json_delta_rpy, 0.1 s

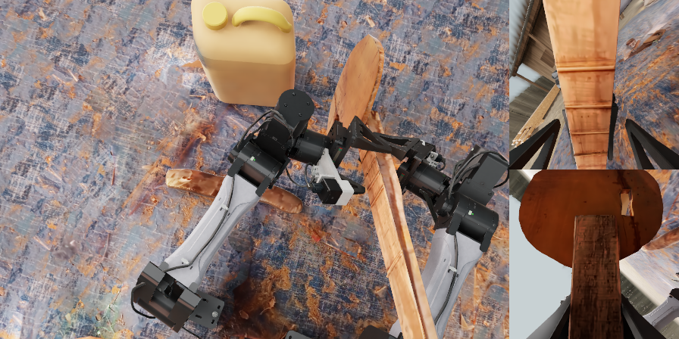R 432 -63 301, 25 93 -28, -71 -2 -70, 51. L 387 -65 346, 7 -99 -13, -71 4 -70, 92. Camera 212 78 1137, 12 5 -99, 38 -92 0

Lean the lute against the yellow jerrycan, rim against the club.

{"right": {"grip": 0.11}, "left": {"position": {"x": 0.1, "y": -1.2, "z": -0.5}}}
